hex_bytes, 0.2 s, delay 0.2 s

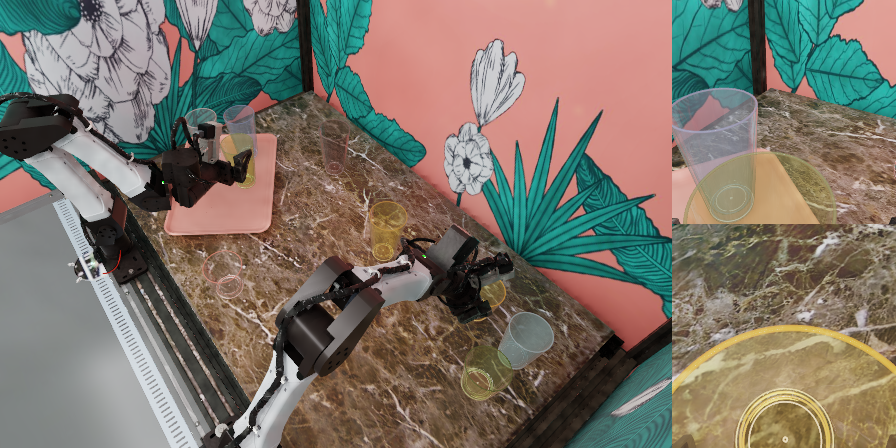R 298 811 458, 70 70 12, 18 -1 -98, 79. L -253 717 809, 41 9 91, 91 -4 -41, 91. Camera 873, 0 78 63, 100 0 0

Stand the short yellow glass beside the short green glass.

6C29995D48318077D952590895591567B686871000
